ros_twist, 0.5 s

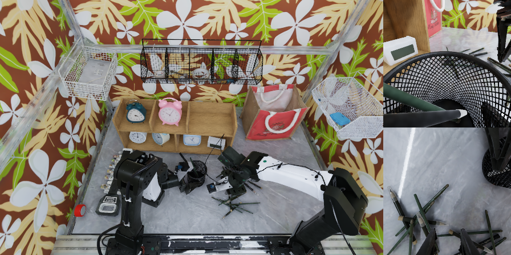R 203 -55 73, 3 24 -97, 94 32 11, 30. L 281 66 47, 34 -92 -19, -94 -35 1, 83. Camera -124 97 872, 64 -1 -77, 0 -100 1

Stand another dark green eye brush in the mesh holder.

right_twist: {linear: {x: -0.010, y: -0.017, z: -0.019}, angular: {x: -0.21, y: -0.01, z: 0.16}}
right_gripper: {position: 0.030}
left_twist: {linear: {x: 0.000, y: 0.000, z: 0.000}, angular: {x: 0.00, y: 0.00, z: 0.00}}
left_gripper: {position: 0.078}
